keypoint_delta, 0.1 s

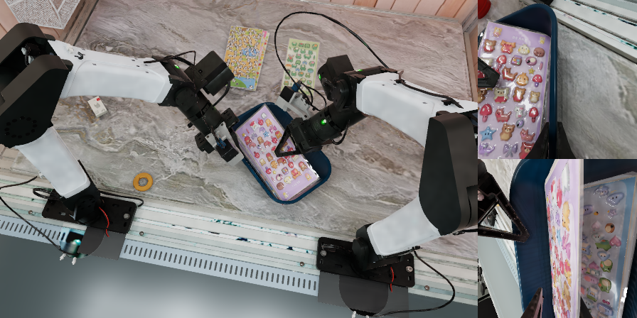R 100 647 323, -64 76 -13, 66 63 41, 28. L 2 663 323, 60 71 -38, -77 37 -53, 8. Camera 725, 0 91 42, 100 0 0

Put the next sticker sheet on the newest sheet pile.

R495490491490489521477482514 L499504504507503517495508510
